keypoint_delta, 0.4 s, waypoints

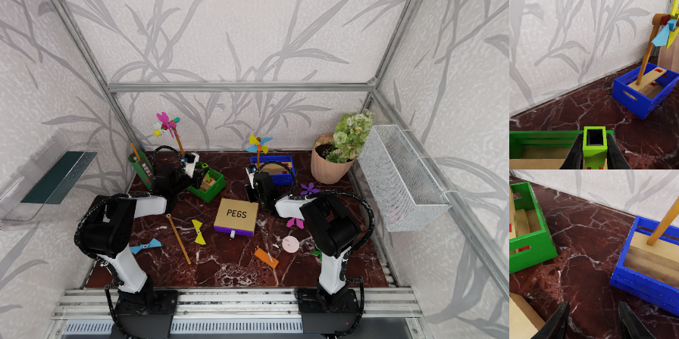R -16 771 563, -38 52 76, 88 -2 47, 47. L -216 704 601, 57 20 80, 81 0 -58, 18. Camera 878, 0 76 65, 100 0 0

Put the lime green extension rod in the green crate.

R500500500504500502496500498 L500529499486496510515497490
